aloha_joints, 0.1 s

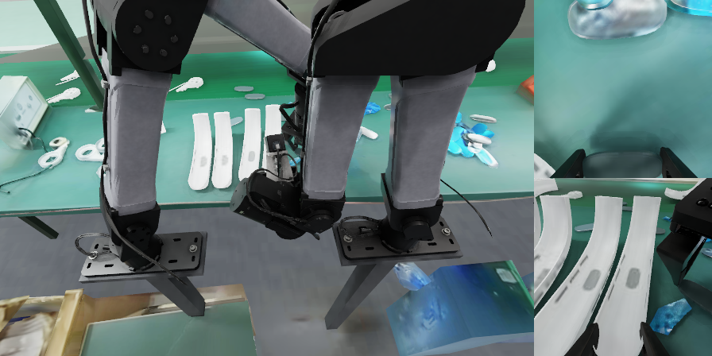R joints 82 106 16 36 66 51, 178 -15 23, 93 11 -34, 12 -99 1, 38. L joints -57 116 77 -41 -5 -22, 234 -104 22, 17 -9 -98, -58 -81 -3, 62. Camera -203 4 458, 64 -1 -77, -5 -100 -3
[-0.999, 2.016, 1.344, -0.720, -0.086, -0.376, 0.68, 1.435, 1.841, 0.276, 0.636, 1.150, 0.889, 0.41]

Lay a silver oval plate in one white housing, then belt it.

[-0.981, 1.875, 1.322, -0.758, -0.029, -0.139, 0.51, 1.435, 1.841, 0.276, 0.636, 1.150, 0.889, 0.00]
